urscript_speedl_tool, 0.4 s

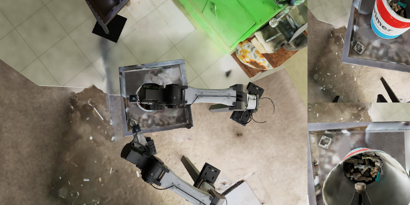R -20 1245 80, -38 92 0, -4 -2 100, 6. L -62 1213 -98, -22 89 40, 95 11 28, 44. Camera 1426, 0 100 5, 100 0 0

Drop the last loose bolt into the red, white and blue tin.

speedl(in_tool([-0.010, 0.001, 0.023, -0.01, -0.01, 0.00]), a=5) # right
rq_move(255) # right
speedl(in_tool([0.000, 0.000, 0.000, 0.00, 0.00, 0.00]), a=5) # left
rq_move(134) # left
